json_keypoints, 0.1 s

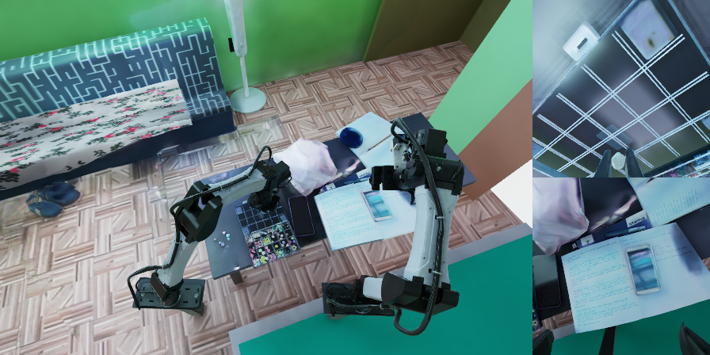R 277 -349 310, 47 1 -88, 2 -100 0, 92. L 303 17 33, -3 5 -100, -37 -93 -4, 9. Camera -142 -20 993, 52 2 -85, 3 -100 -1
{"right": {"points": [221.1, -350.1, 416.3, 276.4, -292.9, 310.5, 278.5, -404.7, 310.3]}, "left": {"points": [306.6, 11.3, 152.9, 297.6, 3.8, 32.6, 308.1, 30.6, 33.6]}}

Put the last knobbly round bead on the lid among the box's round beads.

{"right": {"points": [221.1, -350.1, 416.5, 276.4, -292.8, 310.7, 278.7, -404.6, 310.5]}, "left": {"points": [277.8, -23.4, 191.6, 277.4, -36.5, 71.9, 284.5, -15.8, 71.6]}}
